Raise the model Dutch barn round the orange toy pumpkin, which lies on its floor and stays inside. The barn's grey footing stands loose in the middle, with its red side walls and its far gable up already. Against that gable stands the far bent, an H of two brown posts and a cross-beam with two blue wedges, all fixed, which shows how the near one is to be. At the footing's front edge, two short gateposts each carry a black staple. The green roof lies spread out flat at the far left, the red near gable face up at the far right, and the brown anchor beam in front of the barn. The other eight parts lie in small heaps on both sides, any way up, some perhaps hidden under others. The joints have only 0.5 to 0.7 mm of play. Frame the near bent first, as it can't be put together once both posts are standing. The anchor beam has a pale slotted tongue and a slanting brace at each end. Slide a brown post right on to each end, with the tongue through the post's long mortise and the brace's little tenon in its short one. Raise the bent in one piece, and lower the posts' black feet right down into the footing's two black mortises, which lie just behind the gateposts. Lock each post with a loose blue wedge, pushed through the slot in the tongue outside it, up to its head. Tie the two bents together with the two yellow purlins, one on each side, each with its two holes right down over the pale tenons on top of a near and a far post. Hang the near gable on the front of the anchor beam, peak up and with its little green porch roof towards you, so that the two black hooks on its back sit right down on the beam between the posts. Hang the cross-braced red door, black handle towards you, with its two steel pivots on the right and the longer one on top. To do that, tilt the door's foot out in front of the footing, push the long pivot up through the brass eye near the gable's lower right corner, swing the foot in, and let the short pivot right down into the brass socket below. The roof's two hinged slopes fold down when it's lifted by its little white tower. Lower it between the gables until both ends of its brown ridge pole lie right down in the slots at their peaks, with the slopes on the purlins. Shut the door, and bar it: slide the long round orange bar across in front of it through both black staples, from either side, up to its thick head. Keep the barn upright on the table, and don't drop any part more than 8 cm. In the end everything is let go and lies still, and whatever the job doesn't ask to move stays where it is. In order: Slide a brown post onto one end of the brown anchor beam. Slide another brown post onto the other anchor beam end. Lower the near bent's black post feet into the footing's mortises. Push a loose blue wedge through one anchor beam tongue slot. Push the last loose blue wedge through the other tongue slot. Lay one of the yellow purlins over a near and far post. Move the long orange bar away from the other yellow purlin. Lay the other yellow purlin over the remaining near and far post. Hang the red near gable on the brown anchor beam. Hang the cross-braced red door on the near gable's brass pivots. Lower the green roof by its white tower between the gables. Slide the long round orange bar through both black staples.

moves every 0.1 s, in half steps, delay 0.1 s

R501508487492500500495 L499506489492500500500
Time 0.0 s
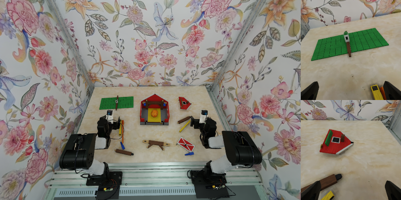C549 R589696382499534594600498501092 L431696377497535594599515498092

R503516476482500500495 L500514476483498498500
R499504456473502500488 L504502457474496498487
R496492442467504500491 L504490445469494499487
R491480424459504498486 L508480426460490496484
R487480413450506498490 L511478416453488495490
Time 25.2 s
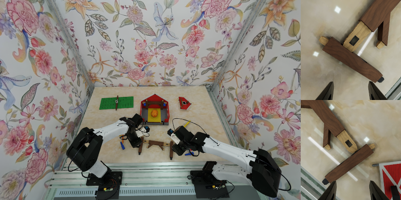C549 R541704326472594519569506572047 L478710333519598495552485416048

R490502505515438513500 L509492517524554470500
R492504506515438513500 L507492517523552469500
R493504507513438515500 L508492515523552469500
R495510506513440515500 L508492515523554469500
R494514503512440514500 L508492512523554469500
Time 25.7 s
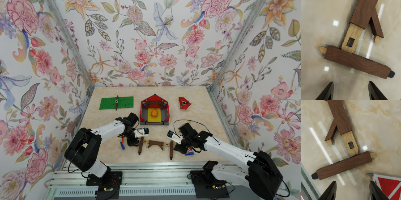C549 R542705329462591515544503590047 L477710335530595496525489404048

R494516503512442514500 L506494511523552469500
R495516506512446514500 L505498510521552471500
R493518505509458511500 L506502508518544474500
R492518503506468511500 L509506508516538477500
R489516501505478510500 L510512504512528481500
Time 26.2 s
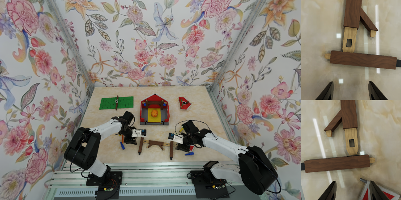C549 R544709331457590509520499598047 L477710339541591497498498400048

R490514499502486510500 L510514501508518485500
R487512496500490508500 L513514498504510487500
R486512495500494508500 L514514496501506490500
R484512494499494507500 L514514496501504490500
R485512492498496509500 L514514494500504492500
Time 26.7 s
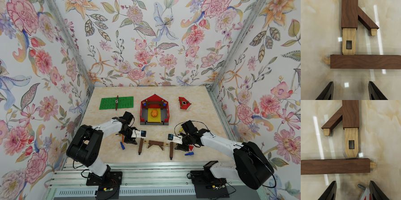C549 R544712333456590508515498599047 L477713340544590497490501400048

R487512491496494507500 L511512491500504492500
R489510488495494506500 L511510488498504493500
R491508486495496506500 L511506488498504493500
R491504486496496507500 L511504488498504493500
R491502486496496507500 L509504490498504493500
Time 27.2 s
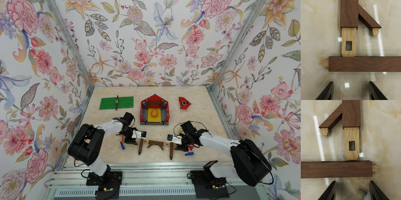C549 R543714333457590508514498599047 L478714340544590496490501401048

R491500486496496507500 L508504491498502493500
R492500488496496507500 L508504491498502493500
R492500488496496507500 L508502491498502493500
R492500490497496506500 L507500493498502493500
R493498493 L505500494500502494500
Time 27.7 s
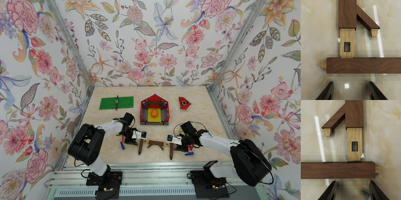C549 R543714332455589506513499599047 L478715339544589496489501401048

R496498496 L504498498
hold
hold
hold
hold
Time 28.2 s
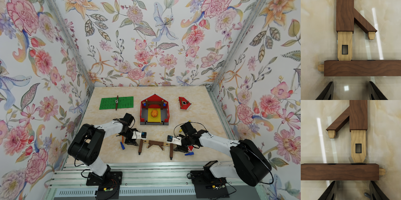C549 R542714331454588505512501599047 L479715338546588495489500401048

R496498504501502501500 L503498503
R492496506501504501500 L507500504
R485498505 L514500502
R481498507 L520500502
R478498510 L524500503
R478500512501506499500 L524500503499494501500
R474498517501506499500 L527500506499492501500
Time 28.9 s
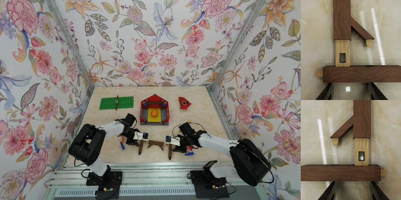C549 R539714330452588505511501599047 L482715337547588494486501401048

R470496521504508498500 L529500507499492501500
R469494526504508498500 L527500509501494501500
R470494524504508498500 L525498512501494501500
R476494524504506498500 L523498513503494503500
R479496524504506498500 L519498515503494503500
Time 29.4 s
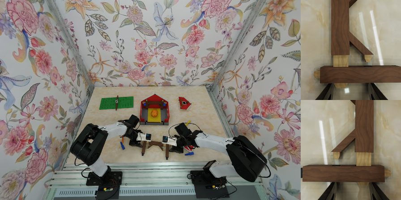C549 R534715329452588504511502599047 L487715336547588493487500401048

R480496522504506498500 L518498516503496503500
R480496522504506498500 L515498516503494503500
R481494524504506498500 L515498516504494504500
R481494524504506498500 L516498515504494504500
R483496522504506498500 L515498516504496504500
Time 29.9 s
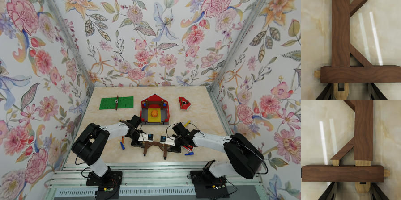C549 R530715330452588503511502599047 L490715335548588493486499401048

R484496521506504497500 L512498516504496504500
R487496520504504498500 L509498517503496503500
R488496519504504498500 L509498517
R488494519 L509498517
R488494519506504500500 L509498517
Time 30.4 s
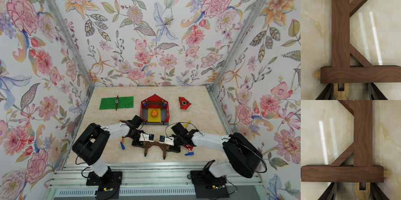C549 R530715330453588503511502599047 L491715335547588493487499401048

R488496519 L509498517
R488494519504502501500 L509498517
R488494519 L508498515
R488496516 L508498515506498500500
R488496516506500503500 L509498514506498500500
